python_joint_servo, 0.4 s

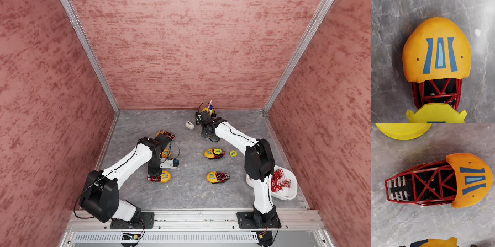R joints 31 120 102 -52 21 42, 441 -103 104, 46 -16 -87, -25 -97 4, 46. L joints -26 84 61 -69 -1 57, 208 201 97, -3 2 -100, -99 -11 3, 40. Camera -113 59 888, 63 -1 -77, 0 -100 1
right.servo_j([0.548, 2.093, 1.773, -0.908, 0.372, 0.736])
right.gripper.move(0.046)
left.servo_j([-0.450, 1.459, 1.073, -1.212, -0.011, 0.991])
left.gripper.move(0.040)

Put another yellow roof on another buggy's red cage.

right.servo_j([0.545, 2.146, 1.861, -0.880, 0.379, 0.714])
right.gripper.move(0.043)
left.servo_j([-0.423, 1.387, 1.068, -1.253, -0.011, 1.026])
left.gripper.move(0.037)
